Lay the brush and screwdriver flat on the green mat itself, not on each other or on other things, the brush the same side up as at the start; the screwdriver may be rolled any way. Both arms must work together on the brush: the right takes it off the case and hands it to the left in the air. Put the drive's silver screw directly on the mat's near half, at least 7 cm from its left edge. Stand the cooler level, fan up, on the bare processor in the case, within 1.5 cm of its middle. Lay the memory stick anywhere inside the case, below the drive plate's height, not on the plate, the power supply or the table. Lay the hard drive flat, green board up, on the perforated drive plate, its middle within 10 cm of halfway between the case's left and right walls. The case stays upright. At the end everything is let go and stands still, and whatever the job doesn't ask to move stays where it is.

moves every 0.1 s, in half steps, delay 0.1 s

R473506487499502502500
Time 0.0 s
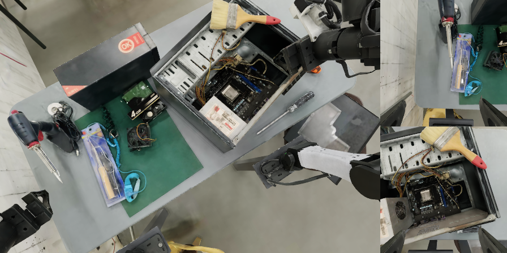C577 R567620325475586543585499552092 L414621233475588539584500554092

R446512476496504502500
R454508479498506503500
R453502481499512504500
R446504476502516504500
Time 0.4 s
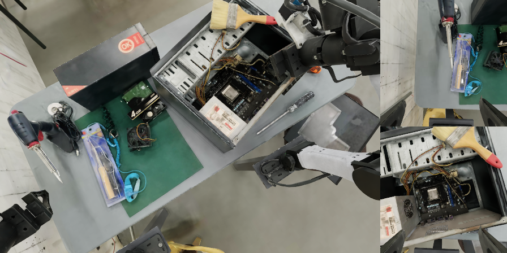C577 R559623321474588539584501554092 L414621233475588539584500554092

R431508471499516504500
R457504481499518504500
R457504486501520506500
R444508482499518504500
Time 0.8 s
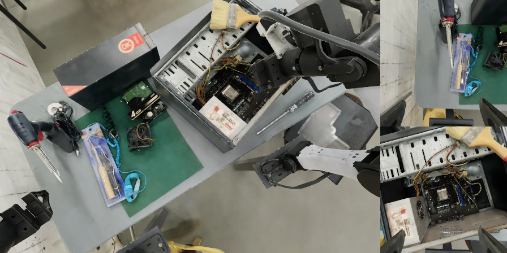C577 R549624316474588539586503551092 L414621233475588539584500554092

R428512474498516503500
R449508486499516502500
R448504487501518506500
R442498483503518507500
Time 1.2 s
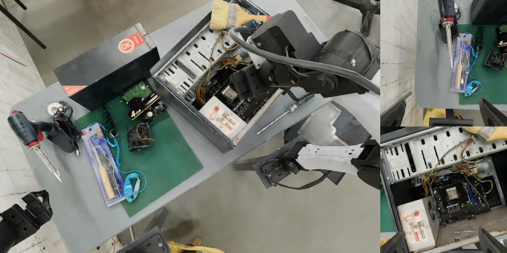C577 R539628311476590537587503549092 L414621233475588539584500554092

R426498475502516508500
R446492488503516509500
R444488490505518511500
R435484486507516512500
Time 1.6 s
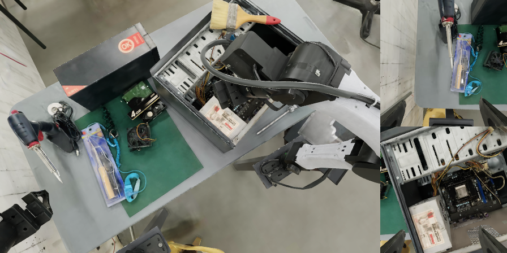C577 R530631306478591535589504545092 L414621233475588539584500554092

R417490476504516512500
R439490486503514509500
R441490487502516511500
R434488483504516512500
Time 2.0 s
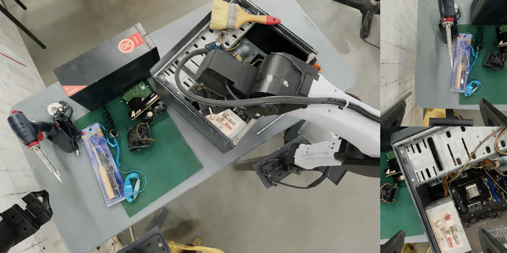C577 R519633302479591535591505542092 L414621233475588539584500554092

R421496474502514511500
R442496483502512508500
R441498485502514508500
R434496483503514509500
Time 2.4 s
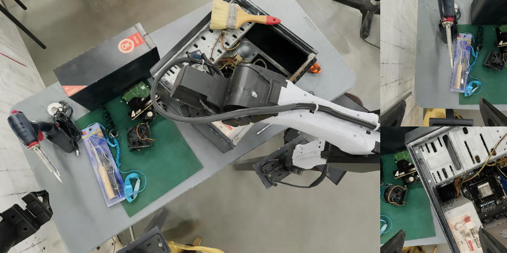C577 R509636298479591535592507538092 L414621233475588539584500554092

R421504474502512508500
R444504482503510507500
R443506484502512508500
R436504484502512511500
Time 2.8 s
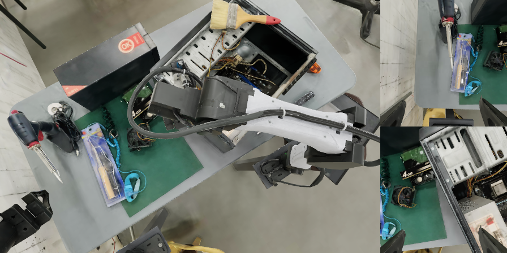C577 R499639293480592534593508535092 L414621233475588539584500554092

R422512477501512510500
R442512483500510507500
R442516486500510507500
R438516485502512508500
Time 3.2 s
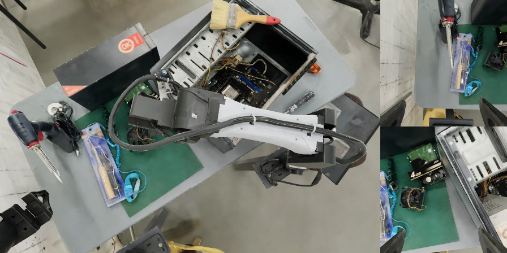C577 R489644290480592533595509531092 L414621233475588539584500554092

R425524479502512508500
R444522482501508506500
R448526487501510506500
R442524490502510511500
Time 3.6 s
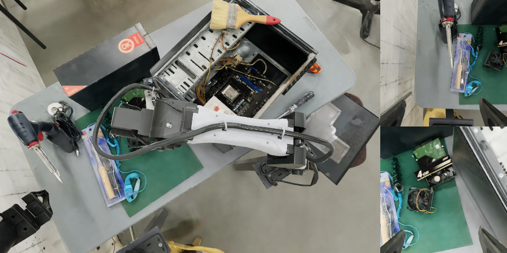C577 R480651287481593532596510528092 L414621233475588539584500554092

R431534485501510513500
R446528488502508508500
R446534491501508510500
R442536493502510516500
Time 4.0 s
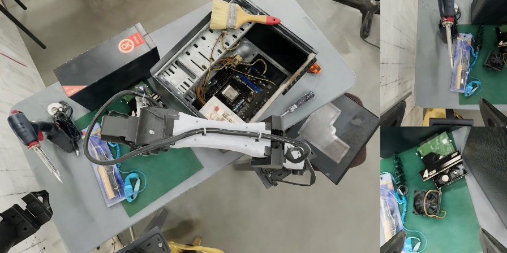C577 R472658286480593532596512524092 L414621233475588539584500554092

R436546491502510516500
R457540488502508508500
R463554490501508503500
R461554493499508504500
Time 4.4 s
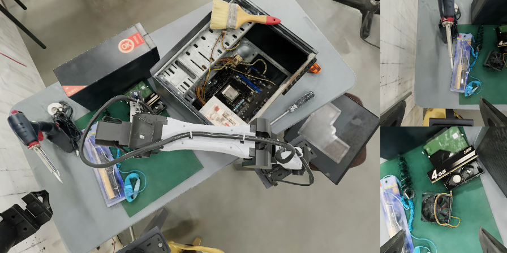C577 R465666284477592532596517520092 L414621233475588539584500554092

R460556495499508504500
R463552495499506504500
R468538493498506506500
R476524493500504507500
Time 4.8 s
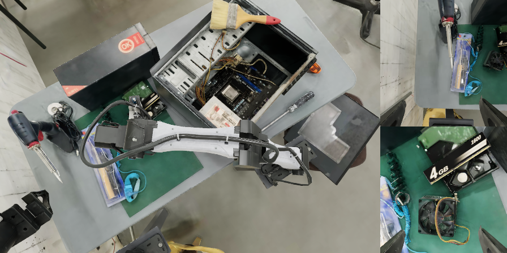C577 R461677285479593532597516517092 L414621233475588539584500554092

R480518494499502504500
R486522493
R488528492
R488526492500502500500
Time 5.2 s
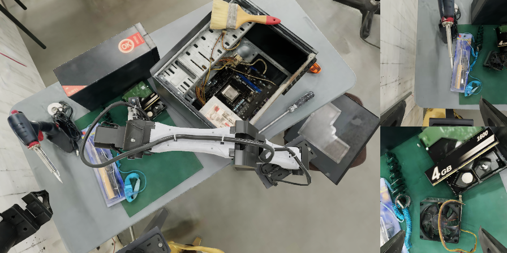C577 R460679285479592532597517516092 L414621233475588539584500554092

R489524491
R491528492498502499500
R491524492
R491518492
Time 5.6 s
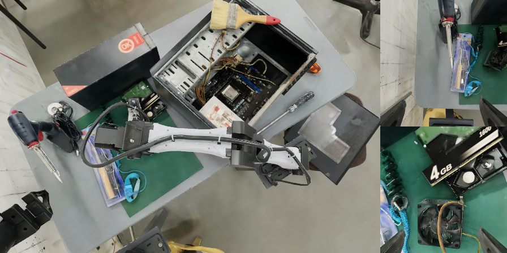C577 R460682285480593531598516515092 L414621233475588539584500554092

R491512492
R490510493
R491510492
R493510493
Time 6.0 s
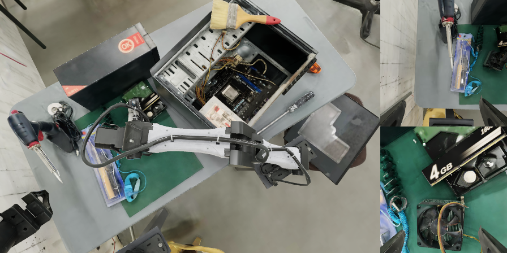C577 R459683285480593531598516515092 L414621233475588539584500554092

R494504494
R495498497
R496494499
R496494502
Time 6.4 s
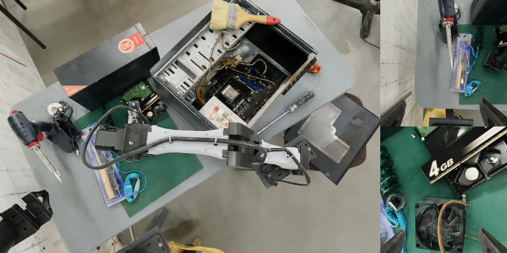C577 R459684284480593531598516515092 L414621233475588539584500554092

R496494502
R496494502
R497494501
R497496501
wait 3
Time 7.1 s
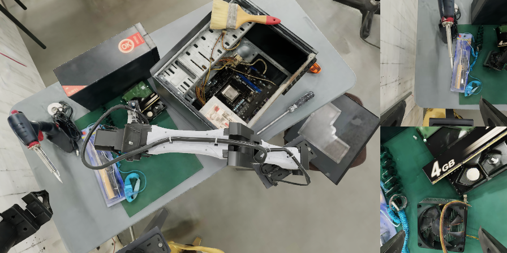C577 R458683284479593531597517515092 L414621233475588539584500554092

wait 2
R501512498499500497500
R503524495
R504534493499498494500
R510544492500498493500
R513556494499498490500
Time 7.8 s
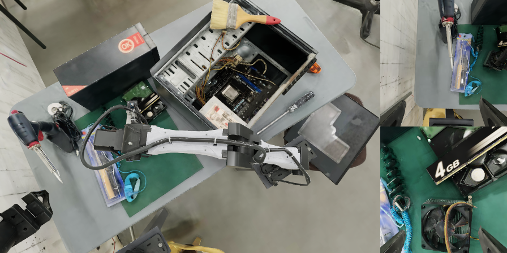C577 R456684284477592531597519515092 L414621233475588539584500554092

R515562496499498487500
R514554497499498487500
R511548498499500490500
R508536498500500493500
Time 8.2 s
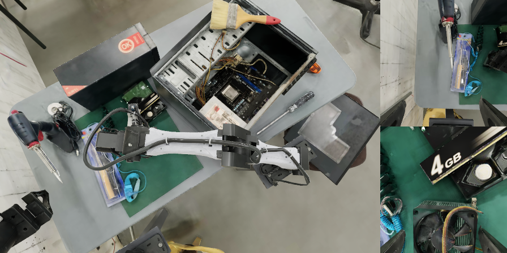C577 R456691283480593531597516515092 L414621233475588539584500554092

R508526498500500493500
R508520498499498494500
R506514499
R506508499
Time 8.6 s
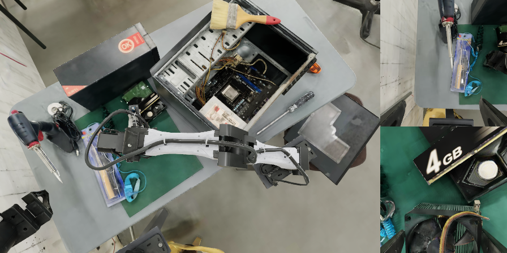C577 R457693283481593531598515515092 L414621233475588539584500554092

R506508499
R506508499499500497460
R506508499501500496460
R506508499499500497460
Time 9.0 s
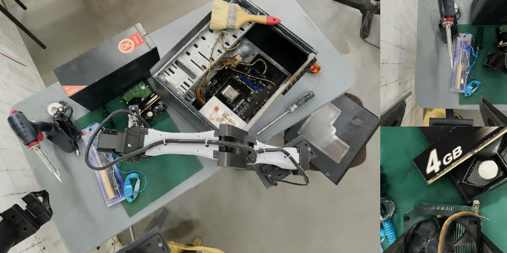C577 R457693283481593531598515515078 L414621233475588539584500554092

R503508499499500497460
R506508499499500497460
R503508499
R506508499
R503508499
R504508498
R500500500
R497492501
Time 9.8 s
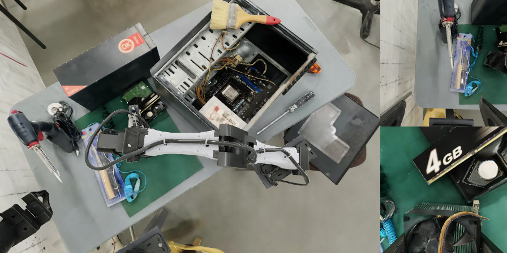C577 R457693283481593531598515515078 L414621233475588539584500554092

R497476498501500503490
R498464496
R503446495501500506490
R504428493502500508490
